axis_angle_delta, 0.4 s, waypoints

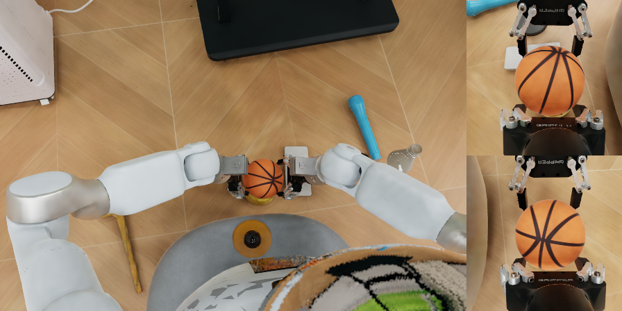R 372 -109 121, 18 40 -90, 98 -14 14, 82. L 383 -27 122, 6 -44 -90, -98 14 -14, 79. Camera 75 57 1244, 33 -4 -94, -12 -99 0

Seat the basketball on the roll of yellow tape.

right position: 0.2 0.2 -1.8; rotation: 0.69 -0.62 0.37 0.3; gripper: 8.1
left position: 0.3 0.3 -1.8; rotation: -0.04 -0.99 0.13 0.4; gripper: 7.9
